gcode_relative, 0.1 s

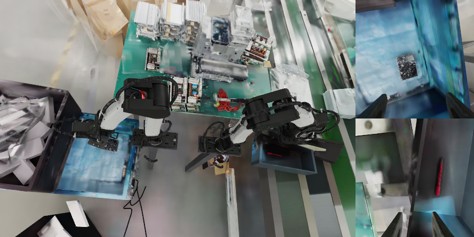R 52 -436 70, 1 -26 -97, -100 6 -2, 38. L 7 399 -22, 23 24 -94, 95 -26 16, 80. Camera -263 169 875, 40 -12 -91, 6 -99 16

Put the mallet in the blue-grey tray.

T1 G91 G1 X11.6 Y9.9 Z-0.1 A0.6 B0.0 C0.7 S38.0
T2 G91 G1 X0.0 Y0.0 Z0.0 A0.0 B0.0 C0.0 S80.3
